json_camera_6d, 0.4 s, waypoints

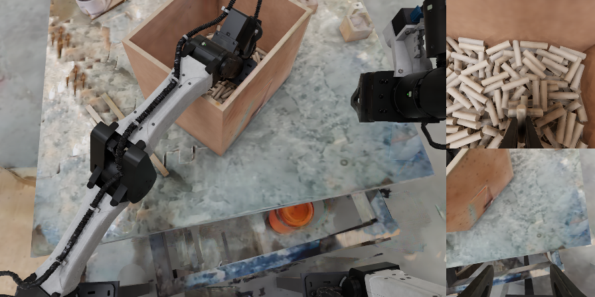R 241 -77 498, -5 -10 99, 100 -2 5, 60. L 40 -203 796, 25 -17 95, 86 49 -14, 8. Camera 741, 2 -37 -93
{"right": {"position": [0.241, -0.077, 0.498], "rotation": [-0.012, -0.995, -0.096, 0.999, -0.017, 0.052], "gripper": 0.060}, "left": {"position": [0.040, -0.203, 0.796], "rotation": [0.447, -0.851, -0.276, 0.858, 0.495, -0.138], "gripper": 0.008}}

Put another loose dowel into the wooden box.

{"right": {"position": [0.240, -0.077, 0.497], "rotation": [-0.008, -0.996, -0.093, 0.999, -0.013, 0.052], "gripper": 0.060}, "left": {"position": [0.040, -0.202, 0.797], "rotation": [0.450, -0.849, -0.277, 0.857, 0.497, -0.133], "gripper": 0.000}}
